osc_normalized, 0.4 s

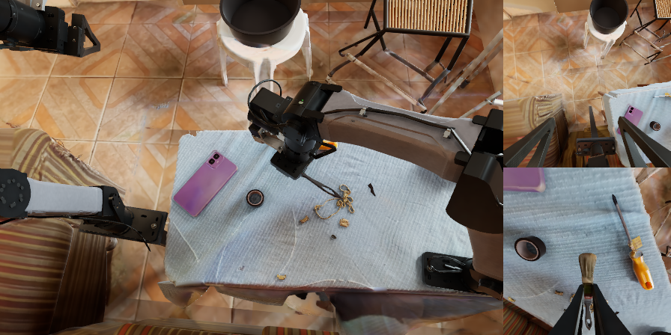R 174 -1 68, 1 5 -100, 89 -46 -1, 13. L 276 436 304, 47 -3 -88, -4 -100 1, 92. Camera -84 -1 715, 35 14 -93, 16 -98 -9

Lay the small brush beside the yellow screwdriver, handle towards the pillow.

[0.161, 0.158, -0.077, -0.008, -0.001, 0.177, 1.00, 0.000, 0.000, 0.000, 0.000, 0.000, 0.000, -1.00]
